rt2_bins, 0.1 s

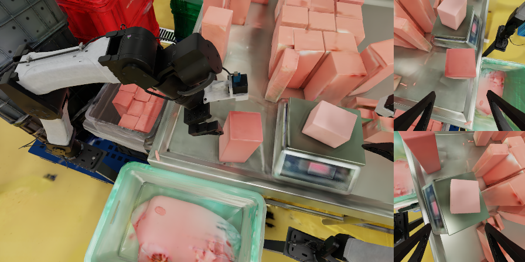R 281 -385 248, 25 52 -82, 97 -18 18, 94. L 179 -23 253, 24 -56 -79, -93 -36 -3, 93. Camera -81 -73 705, 40 16 -90, 37 -93 0

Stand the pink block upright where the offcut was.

1 128 128 128 128 128 128 0 128 128 128 128 128 128 0
